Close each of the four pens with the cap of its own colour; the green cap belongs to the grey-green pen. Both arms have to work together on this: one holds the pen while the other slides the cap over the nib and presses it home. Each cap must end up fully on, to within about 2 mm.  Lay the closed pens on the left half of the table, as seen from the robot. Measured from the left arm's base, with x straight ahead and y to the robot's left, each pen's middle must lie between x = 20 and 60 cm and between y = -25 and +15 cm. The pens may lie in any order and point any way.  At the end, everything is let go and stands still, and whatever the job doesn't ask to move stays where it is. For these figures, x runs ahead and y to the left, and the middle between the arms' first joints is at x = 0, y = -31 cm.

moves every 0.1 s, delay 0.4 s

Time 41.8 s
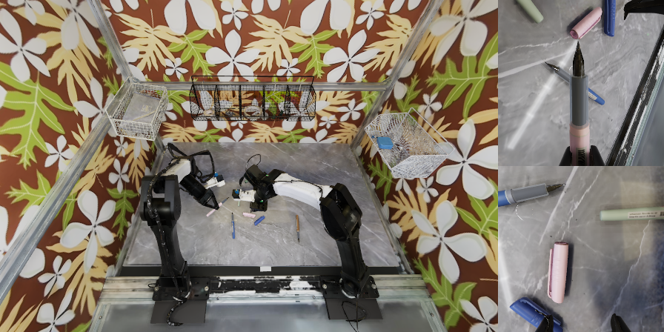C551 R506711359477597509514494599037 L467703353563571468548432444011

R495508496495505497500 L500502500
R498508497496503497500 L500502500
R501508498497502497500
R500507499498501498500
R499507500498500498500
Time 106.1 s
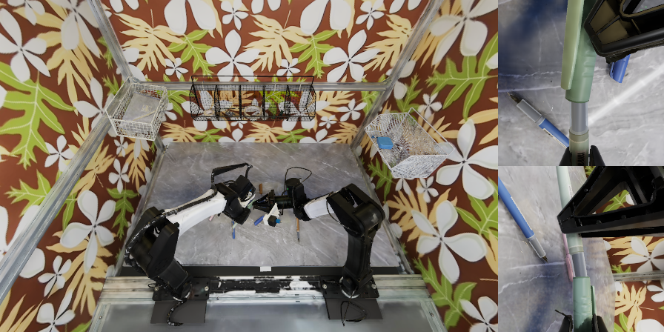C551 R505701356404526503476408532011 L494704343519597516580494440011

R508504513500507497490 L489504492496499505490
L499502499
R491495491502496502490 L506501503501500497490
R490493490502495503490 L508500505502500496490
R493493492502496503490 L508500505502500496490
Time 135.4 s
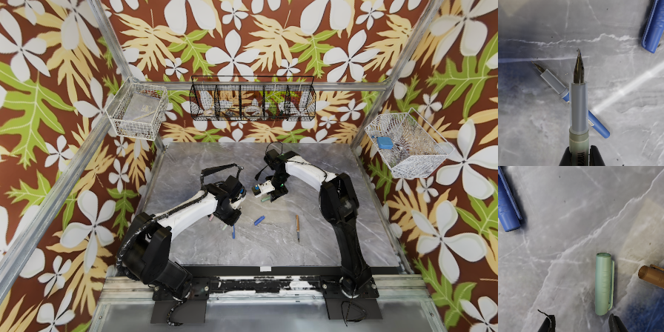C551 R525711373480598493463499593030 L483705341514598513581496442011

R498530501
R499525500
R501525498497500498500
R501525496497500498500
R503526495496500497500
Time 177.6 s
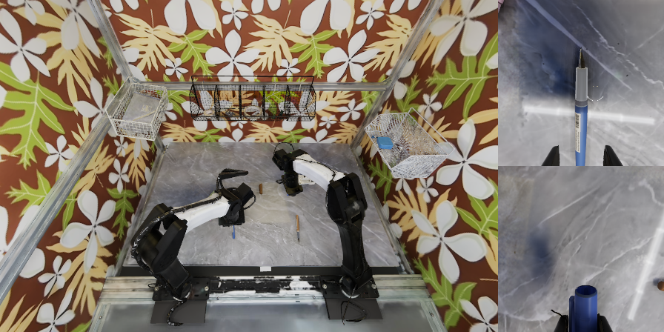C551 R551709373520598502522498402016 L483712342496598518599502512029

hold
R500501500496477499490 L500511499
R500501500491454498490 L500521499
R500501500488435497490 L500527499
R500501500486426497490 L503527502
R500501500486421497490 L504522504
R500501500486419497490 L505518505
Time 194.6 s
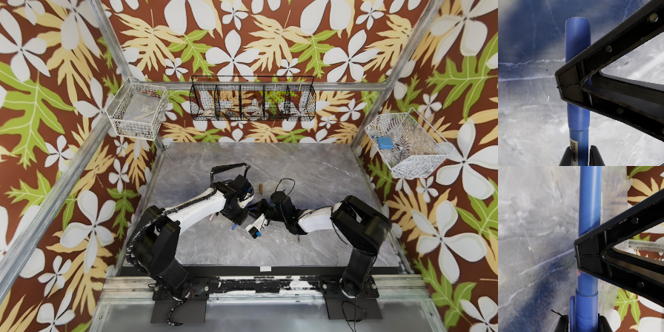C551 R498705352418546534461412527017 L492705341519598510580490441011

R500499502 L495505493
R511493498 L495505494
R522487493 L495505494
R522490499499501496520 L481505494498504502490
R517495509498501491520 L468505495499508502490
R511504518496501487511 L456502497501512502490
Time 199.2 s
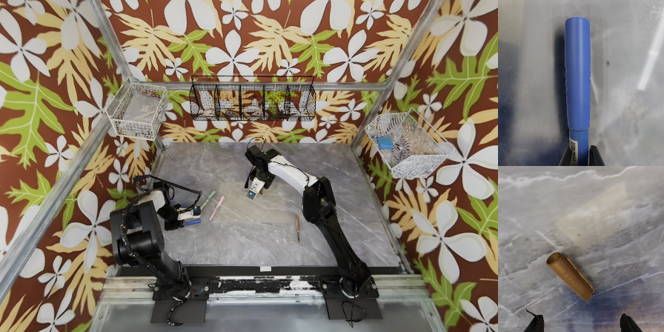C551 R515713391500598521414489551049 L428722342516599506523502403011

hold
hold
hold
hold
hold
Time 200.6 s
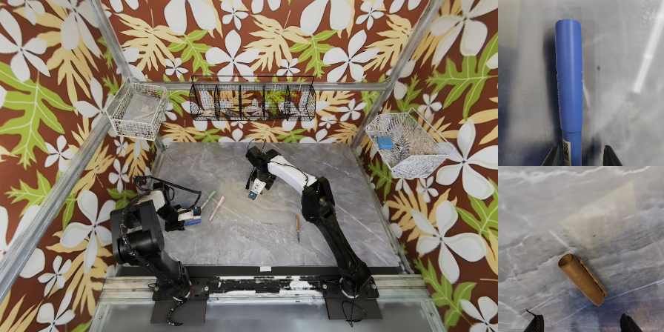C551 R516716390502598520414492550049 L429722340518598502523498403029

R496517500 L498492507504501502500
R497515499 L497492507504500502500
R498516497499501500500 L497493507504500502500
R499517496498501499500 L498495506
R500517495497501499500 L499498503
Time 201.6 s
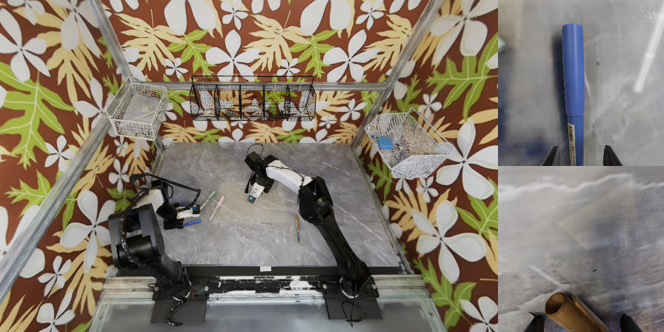C551 R516723391502598521414491550049 L428718341517598505523501403029

R501521493496502499460 L520480496502511501505
R501521493496502499460 L533487491502515501505
R500520494496501500469 L542496485500517501500
R499518495496501500485 L543504480499517501500
R498517495497500500485 L542508480499516502500
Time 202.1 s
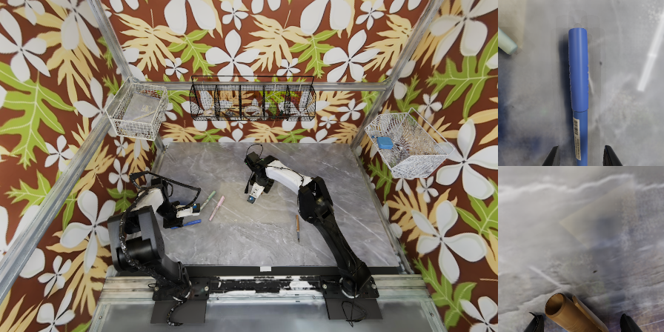C551 R516723391503598521414492550031 L430713343516598508520505402032

R498516496497500500485 L540510482499515502500
R497507497498500501490 L540510485501514503500
R497499499 L539510487502513503500
R496491500500500502490 L539509488502513503500
R497484500501501504490 L538509490503513503500
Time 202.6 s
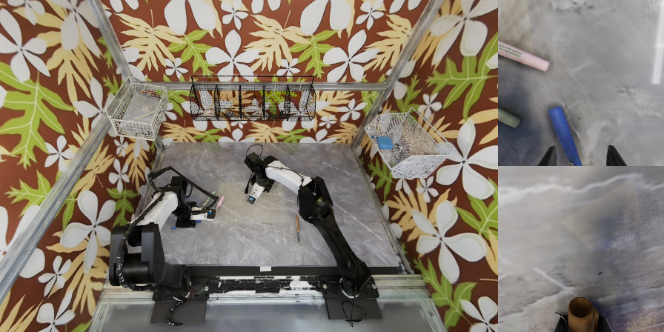C551 R516723391504598521414492551016 L449710338517598507492508401034

R497477500503501506490 L538510491503513503500
R498470500505501508490 L538511490503512503500
R507465496508501512490 L538512491502512503500
R515460493511502516490 L538513492502512504500
R520456495514502519490 L538512494503513504500
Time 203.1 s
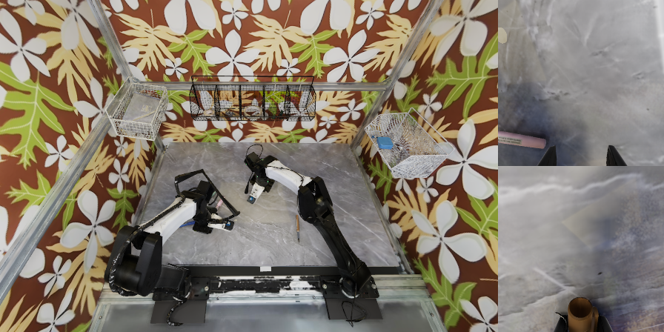C551 R516723391504598521414492551016 L467711334516598507468512406034

R519454506519502522490 L541507500504513503500
R516455511522502523490 L544504505505513502500
R515458510522501523490 L544504506505513502500
R514461510522500523490 L544504507505514502500
R514461510523499523490 L543503508505515503500
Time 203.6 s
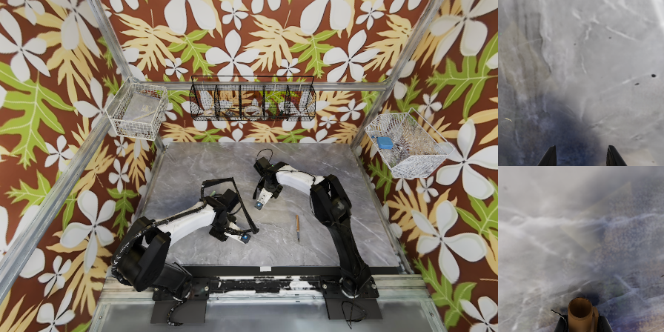C551 R527721382495597524417483554016 L483714328514599506447512416034

R515460510523499523490 L543503510505515503500
R515459510523499523490 L542503510504517503500
R515458511524498523490 L540504509503517504500
R515458510524498522490 L539504509503518505500
R516458509524497522490 L539505508503519506500
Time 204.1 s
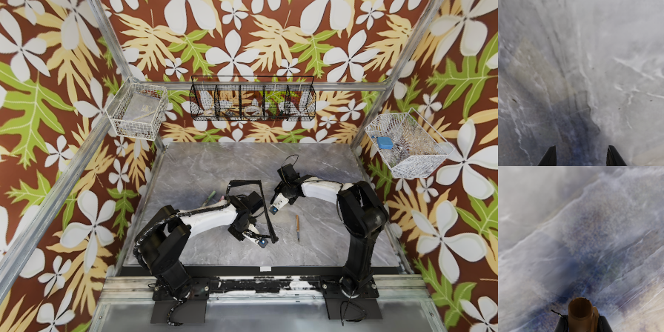C551 R540719376479590537426460554016 L502714330514599509432516429034

R517457509524497522490 L538505507503519506500
R518457509524497522490 L537506506503519507500
R518457509524496521490 L536506506503519507500
R518457508525495521490 L536507506502519507500
R518456507525495520490 L535507506502519507500
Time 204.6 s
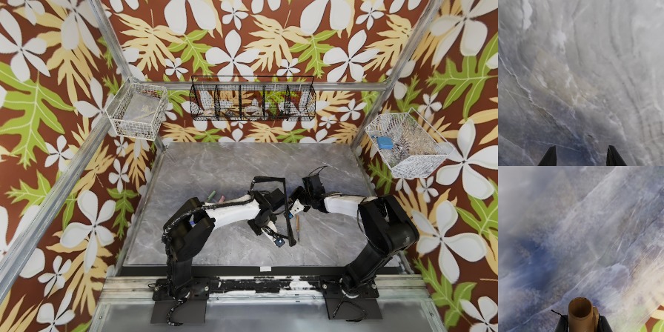C551 R553716372463578551440438551016 L521712335515598510418518446034

R520456505526495519490 L535508506502520508500
R519455505526494518490 L533509504502520508500
R517455506525494516490 L528510503501518508500
R510457507523493513490 L518511500501515508500
R508463505521493512490 L510512500500511508500
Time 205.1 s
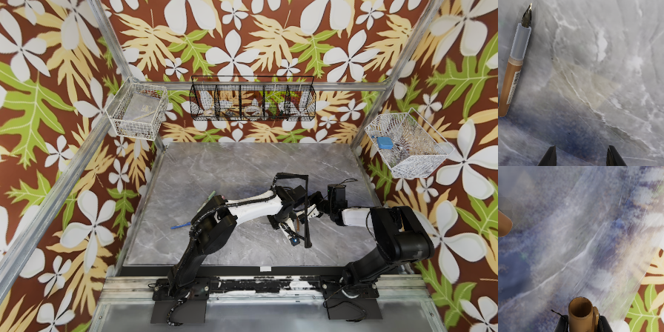C551 R567714369450561562458421544016 L540710339515598512407518467034

R508469502518493511490 L504513499500509508500
R509472501516494510490 L504513499500507507500
R507471502515495508490 L502513498499506506500
R504472502514495506490 L502513498499505505500
R504474502512495505490 L501513498499505505500
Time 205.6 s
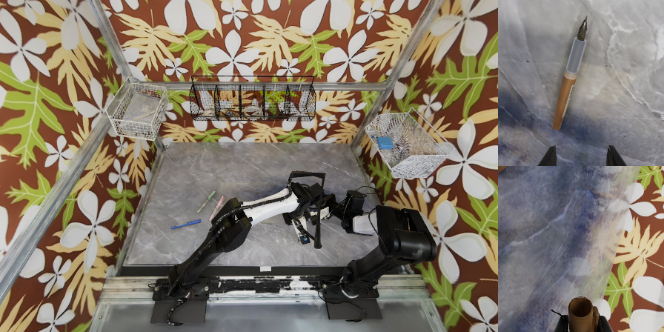C551 R575709369442542570472409531016 L551709341514598512403516483034

R505477501511496505490 L502513498500504505500
R506479501511496505490 L503514498500504505500
R505480500510497505490 L503514498500504504500
R503480501510497503490 L501514498499503504500
R500480502509497502490 L498514499499503504500
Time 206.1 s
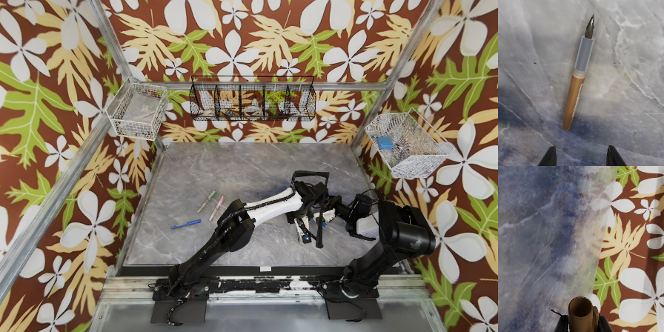C551 R579706368438532572480405524016 L553709342513598512402514488034

R499481503508497501490 L498514499499502504500
R499483503507497500490 L498514499499502504500
R499484502507497500490 L499514499499502503500
R500485503507498500490 L499512499500501503500
R500486503506498500490 L499507499
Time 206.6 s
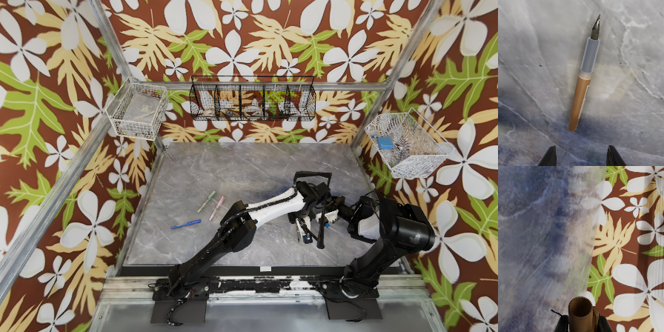C551 R581705368437527573484404521016 L554709341512599512401513490034

R500489503505499500490 L499504499
R501492502503499499490 L499502499
R501494503 L499502500
R501495502 L499502500
R501499502 L499502500
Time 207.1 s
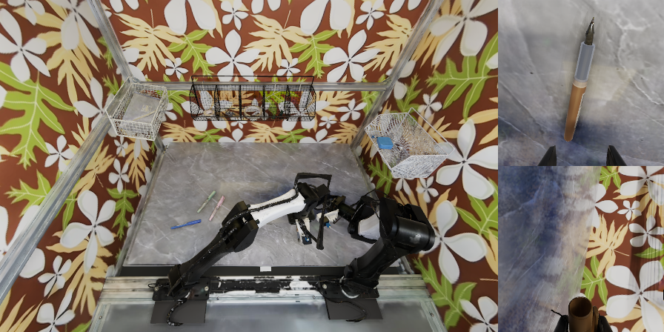C551 R580703368435523572484403517016 L554712341510599511401511491034

L499502500
R500502501
R500502500
hold
hold
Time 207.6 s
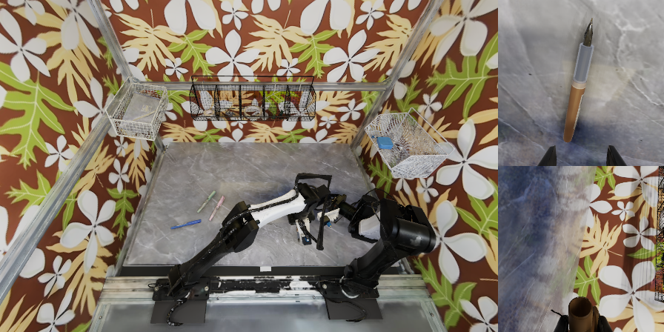C551 R580701368435522572483402514016 L553713341509599512401510491034

hold
hold
hold
R508494512
R515489524
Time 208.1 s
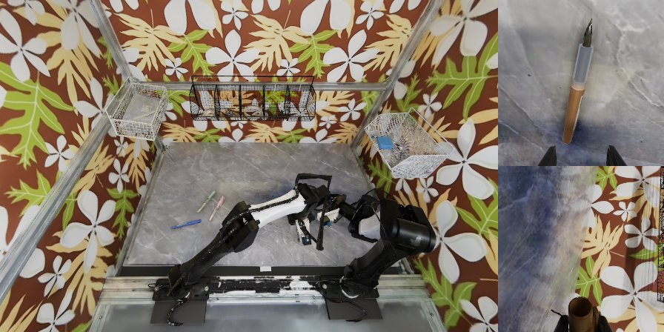C551 R580701368435523572483403515016 L553713341509599512401510491034

R515489524
R517496524
R516506523496499503490
R521508531495499503490
R516508523496499502490
R515507523496499502490
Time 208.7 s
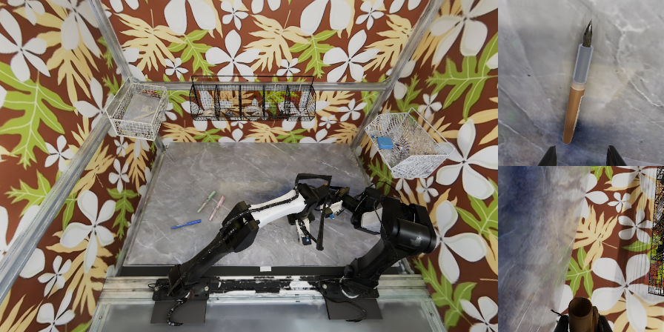C551 R585696377436521574481402511016 L553713341509599512401510491034

R515508523496498502490
R518509527496499503490
R517509524496499502490
R513509518496499503490
R510509514496498503490
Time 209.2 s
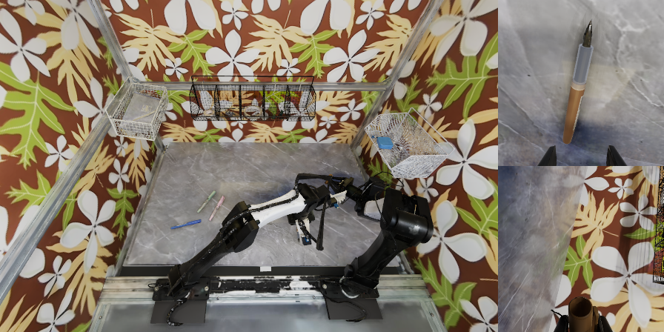C551 R593695389436521574482402512016 L553713341509599512401510491034

R508510511496499503490
R506510508496499502490
R505510507496499502490
R505510506497499502490
R505510506497499502490
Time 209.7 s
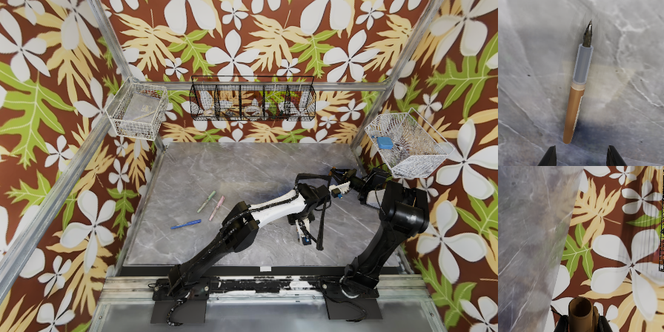C551 R599694399436521574482402512016 L553713341509599512401510491034

R505511505497499502490
R505510506497499502490
R503510503497499502490
R502510501497499502490
R501510499497499502490
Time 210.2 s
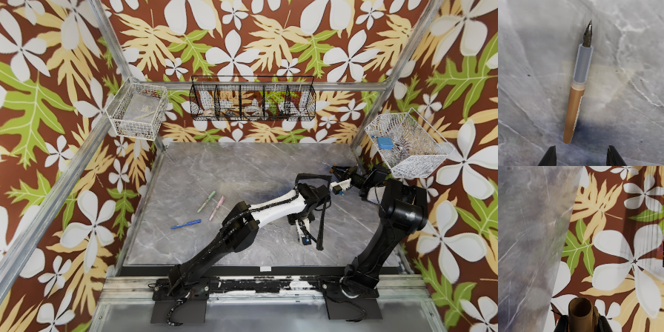C551 R601694402436522574482402513016 L553713341509599512401510491034

R501509499497499502490
R501509499498499502490
R501509499498499502490
R501508499
R500504500
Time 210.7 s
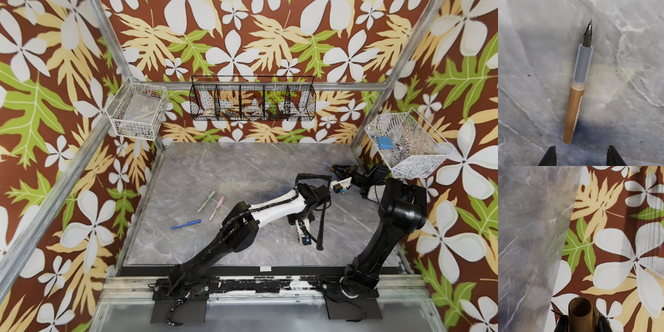C551 R601694403436522573482403513016 L553713341509599512401510491034

hold
hold
hold
hold
hold
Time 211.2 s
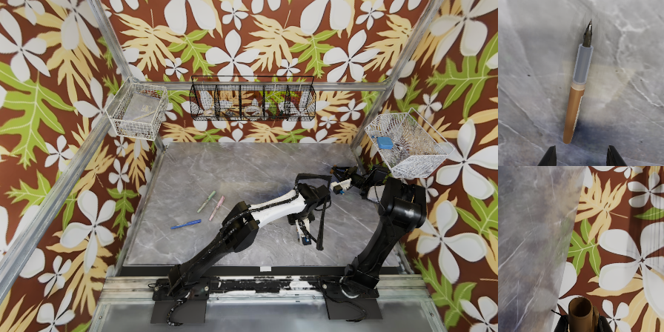C551 R602697403435522572484403515016 L553713341509599512401510491034

L504502498500501498500
L508503497500502496500
L511510496500502495500
L515512496500502493500
L515514496501502493500
L514513497501502493500
L513508499501502493500
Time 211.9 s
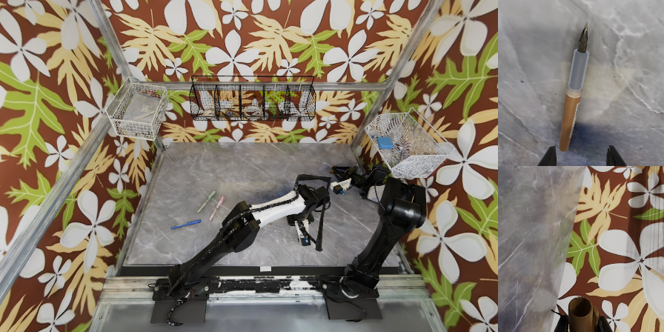C551 R602697403435522572484403515016 L553716341508599511401509491034

L513502500501501494500
L512500500501501494500
L511502499500501495500
L507506497499501497500
L505509497
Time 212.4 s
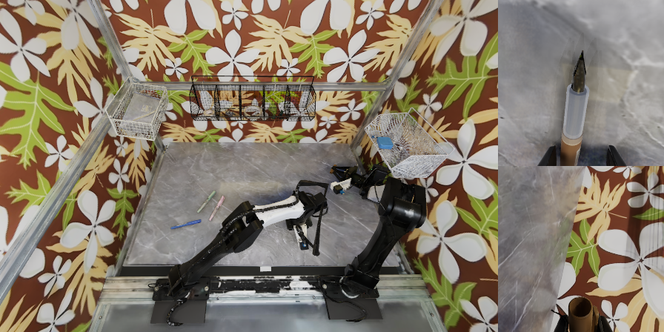C551 R602697403435522572484402515016 L554724340510599511401511492034

L504511496498501498500
L503513496498501499500
L503514495
L503515495
L502515495497501500466
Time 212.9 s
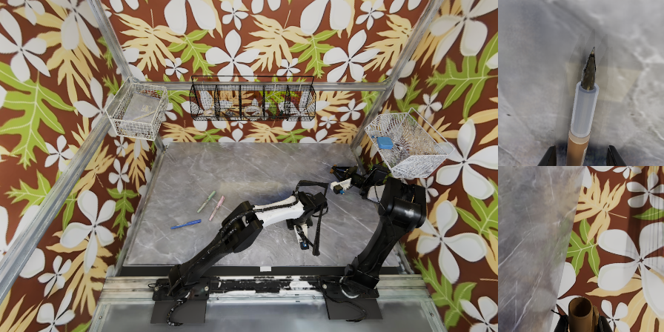C551 R602697403435522572484402515016 L554723340512599512401513493034

L502515495497501500466
L504513496498501500487
L504511496498501499490
L506498498499501498490
L509486499500501497490
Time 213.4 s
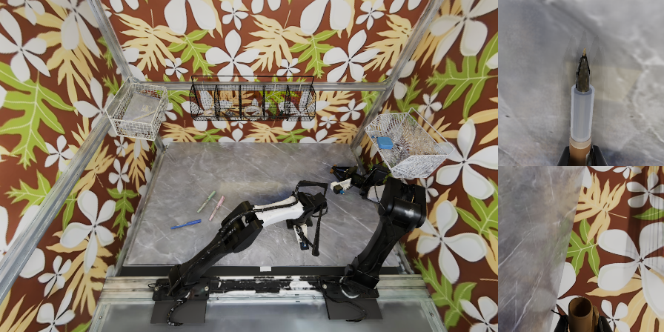C551 R602697403435522572484402515016 L554724340512599512401513493011

L509471499499501497490
L509457499499501497490
L507461498
L501478495495478497490
L497494493490455496490
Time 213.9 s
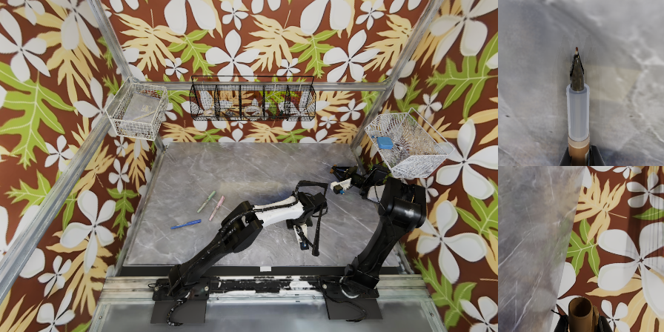C551 R602697403435522572484402515016 L555722341512598512401513493011

L498499494488436493490
L501498495487426491490
L503498496487421489490
L504498497487418489490
R490501494 L506497497487417488490
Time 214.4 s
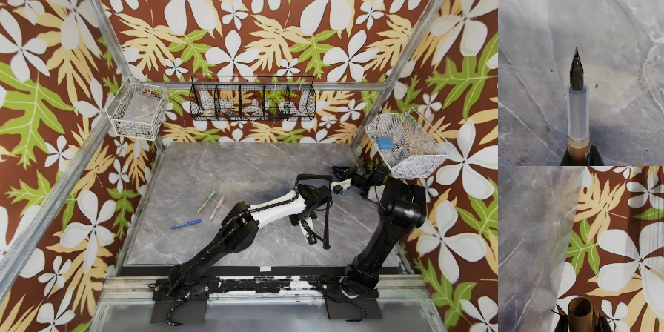C551 R602697403435522572484402515016 L556712341513598513408517463011

R480501488 L506497498487416488490
R470502480500500501490 L501496498489437490490
R463496477 L497495499491458492490
R462487479505501499490 L492494499492475494490
R476483488506502498490 L497487500495485493490
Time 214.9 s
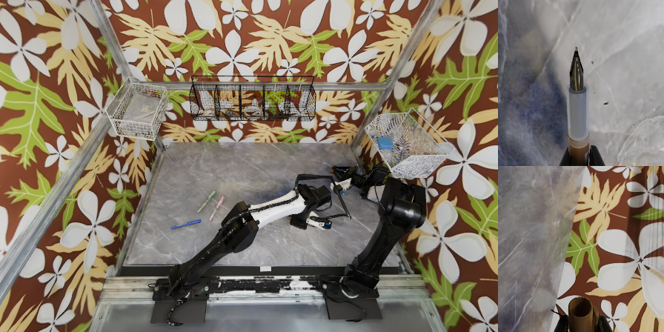C551 R600698401435522572484403516016 L556712341511599512480514403011

R478484489506503499490 L493477505495487491490
R476487486505503499490 L487474506494487489490
R469490480505503500490 L480475505492486490490
R475488486505502499490 L488478505494489491490
R476487488506503500490 L491480504494490490490
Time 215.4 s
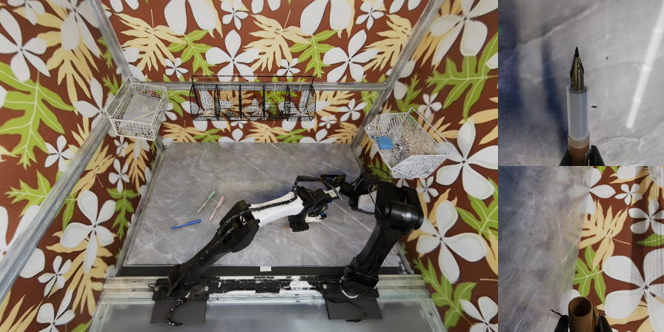C551 R585700393432522569486403517016 L551716338508600505515504401011

R476486487506504500490 L488483501492490491490
R470488482505504500490 L480483499489489492490
R476488488505503500490 L488482503493490492490
R477487491506504500490 L487481504493490492490
R475488491506504500490 L486482501492490492490
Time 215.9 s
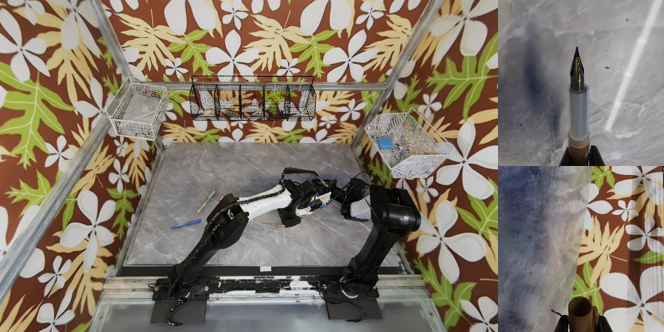C551 R574701385431522569487402517016 L541713338512599496528493404011

R469490486506504500490 L480482499489489493490
R476488490506503500490 L486483501492491493490
R478486493506505501490 L485483501491490494490
R477485495507506501490 L482484497490491495490
R469487491506505502490 L477484495487489495490
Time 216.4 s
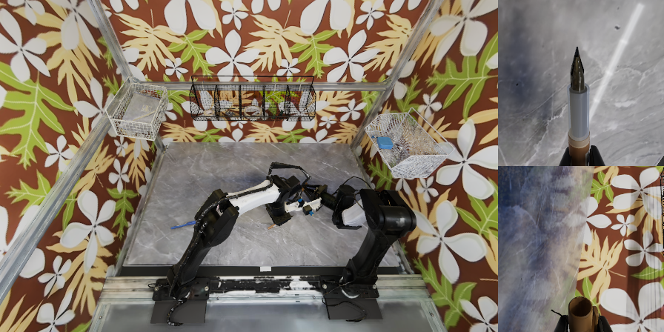C551 R559702378429522567486402517016 L532710339517598486540480410011

R476487493506504501490 L482485497490491496490
R479489496505506502490 L482484498490491496490
R477491496505507502490 L481484496489491496490
R470493493505506502490 L475484495487490496490
R478495494503505502490 L480485496489492497490
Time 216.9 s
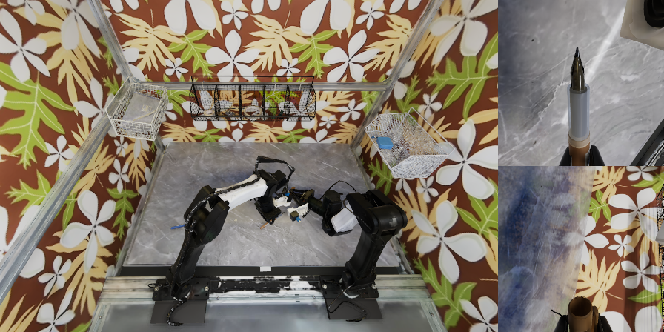C551 R544701372427520566486402514016 L522708340522595477550469419011

R482495497503506502490 L481485496489492497490
R483493500504507502490 L483486495489493497490
R479493499504506502490 L482486494489493497490
R478491498505505503490 L482486496490494497490
R485487503506506503490 L486486496492495497490
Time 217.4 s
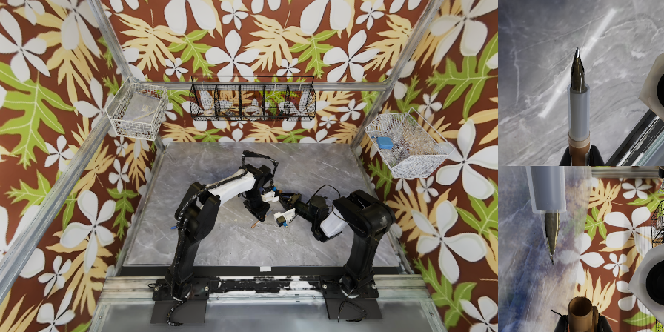C551 R533702368427519566486402513016 L514706341526592469559460430011

R491487504505506503490 L491487497493497497490
R493486504505505504490 L494487498494498497490
R494486504505505504490 L495488500495499497490
R494487503505504503490 L497489503496499497490
R494487502505504503490 L499490505497499497490
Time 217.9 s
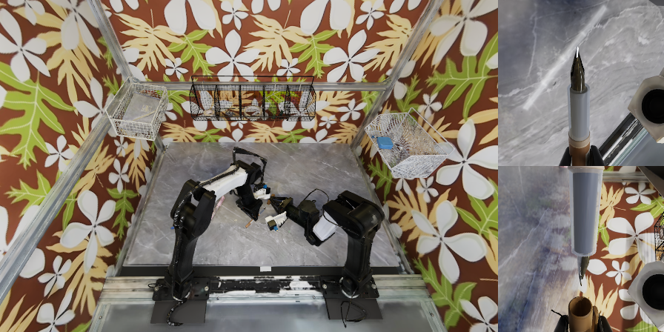C551 R523703365428520567485402513016 L507705341528588462564453439011

R494487502505504503490 L499492505496499497490
R494487502505504503490 L499495504495499498490
R496487504505503504490 L499497502495499498490
R499486505505503504490 L501498500496499499490
R501486506504503504490 L502498498496499499490
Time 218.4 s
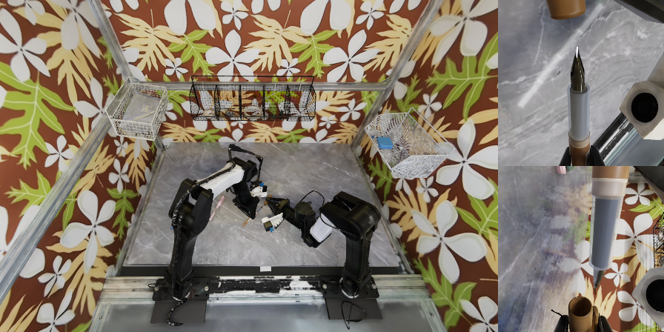C551 R520704363429519568486402513016 L505703343530587461565452441011

R501486506504503504490 L502498498496499498490
R501485506505503504490 L502498499497499498490
R501485506505503503490 L502498499497499498490
R501487504504503503490 L502499499497500499490
R501491503503502502490
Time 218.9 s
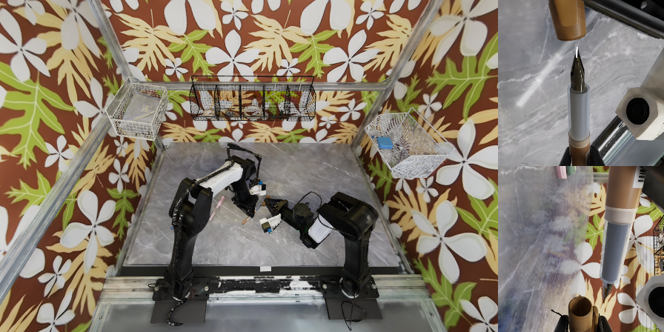C551 R519704363429519568486402513016 L504702343530587460565451442011

R500493501
R500495500
R499497500
R499498499
R499498499
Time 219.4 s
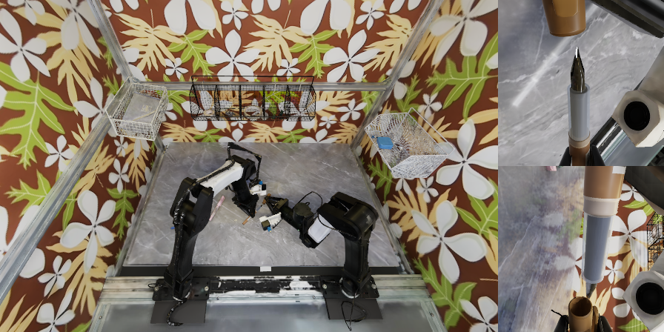C551 R519701364431515570489401510016 L505702343531585458565448444011

hold
hold
hold
hold
hold
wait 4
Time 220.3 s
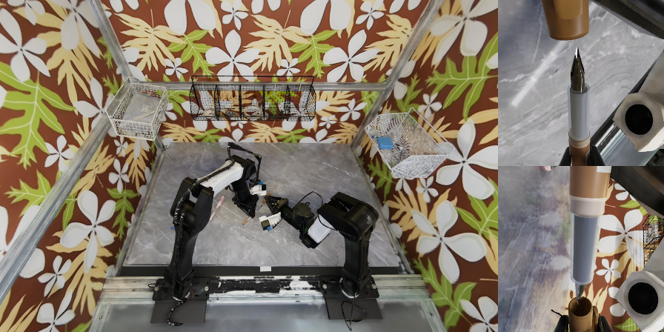C551 R519700364430514570489401509016 L505702343531585457564448444011

R501502500
R502502500499500500490
R502502499498500500490
R503502499
R503502498497499501490
R504505498496499501490
R503507497496499500490
R503507497497499499490
R503508497497499499490
R503508497497499499490
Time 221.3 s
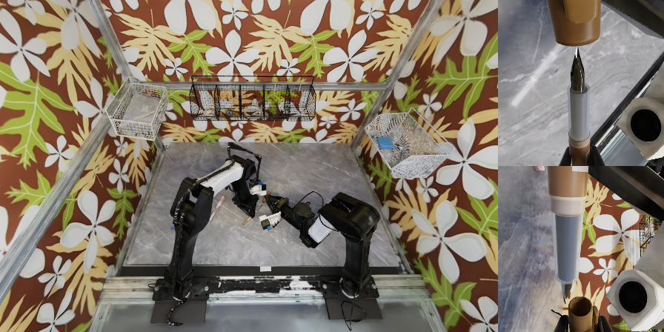C551 R519699364430512571491401509016 L505702343531585457564448444011

R502507497497499499490
R502506498
R501504499
R500502499
hold
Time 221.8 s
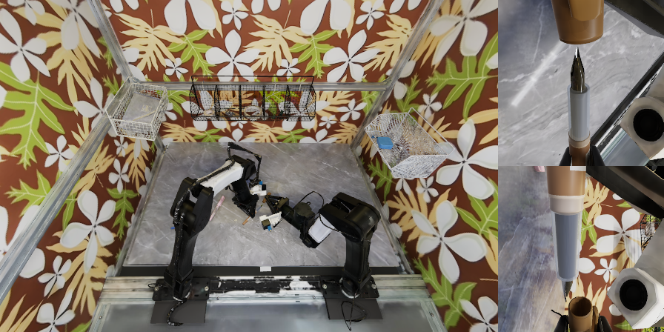C551 R520699364430514570491401510016 L505702343531585457564448444011

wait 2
R496500497
R492499494500498500490
R491499493500498500490
R491499493500497500490
R493498495 L501500500
R495498497 L501500499
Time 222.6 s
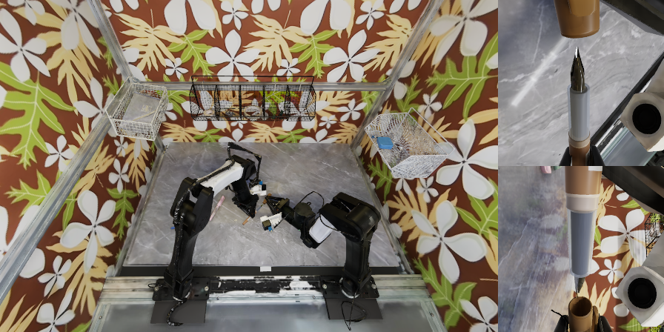C551 R519700363429515569490401512016 L505702343531585457564448444011

R495497496 L503500497500501500490
R495497496 L504500496
R496497497501499500490 L505500495500502500490
R497497498 L506500494
R497497498 L506500494500502500490
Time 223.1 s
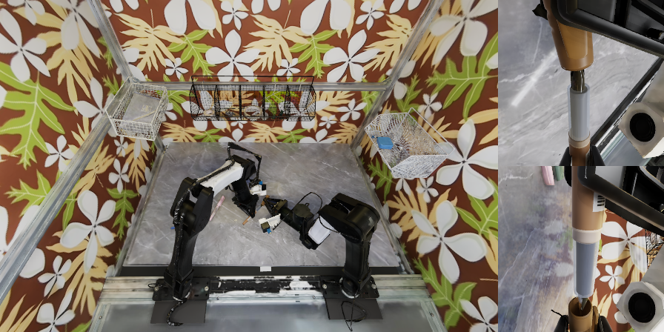C551 R517701361428516567490401512016 L505702343531585458564448444011

R496498497501499500490 L505500495
R495498496 L504500496
R494498496 L503500497
R493498495501498500490 L502499498
R493499495 L501499500500500499490
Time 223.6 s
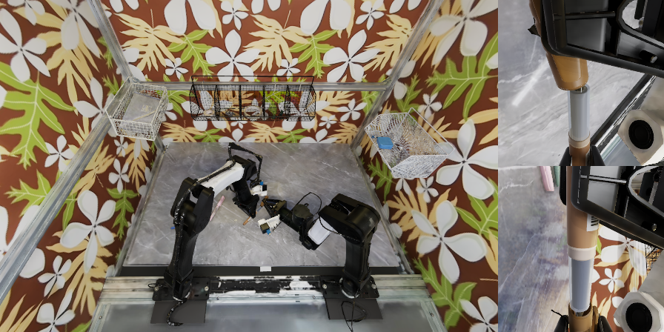C551 R516700360427516566490401512016 L505702342531585457564448443011

R494499496 L499499502500499499490
R495499497 L498499503
R496499498 L497499504500498499490
R496499498 L497499505500497499490
R496500498 L495499507500497499490
